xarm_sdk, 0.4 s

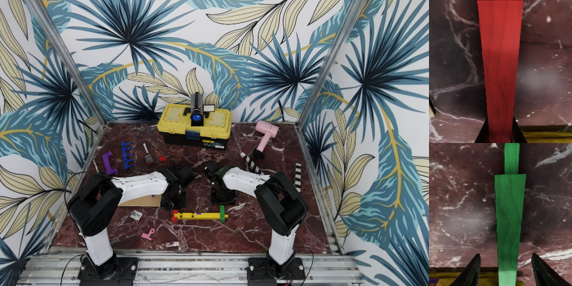R 245 -110 23, -1 1 -100, 0 -100 -1, 54. L 229 88 14, 0 0 -100, -1 -100 0, 18. Camera -109 -63 898, 62 -1 -79, 0 -100 2
right.set_servo_cartesian([244.7, -110.2, 23.3, -179.5, 0.3, -0.2])
right.set_gripper_position(511)
left.set_servo_cartesian([229.2, 87.9, 14.2, -179.7, 0.1, -0.5])
left.set_gripper_position(167)

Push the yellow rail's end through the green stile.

right.set_servo_cartesian([244.6, -112.0, 40.0, -179.6, 0.2, -0.2])
right.set_gripper_position(525)
left.set_servo_cartesian([229.2, 87.7, 14.3, -179.7, 0.1, -0.5])
left.set_gripper_position(62)
